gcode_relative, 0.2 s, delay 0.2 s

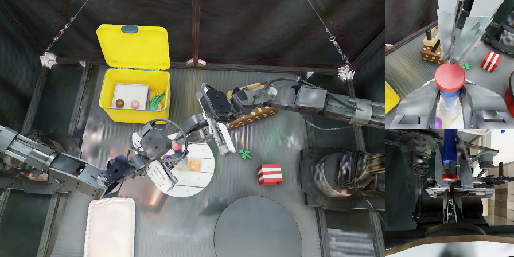R 5 18 321, -37 85 -37, -92 -40 0, 0. L 7 16 244, 54 -66 -53, -76 -64 2, 22. Camera -189 -24 871, 37 2 -93, 6 -100 0

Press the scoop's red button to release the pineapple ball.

T1 G91 G1 X0.1 Y-0.7 Z-10.4 A0.0 B0.0 C0.0 S0.5
T2 G91 G1 X0.0 Y0.0 Z0.0 A0.0 B0.0 C0.0 S6.8
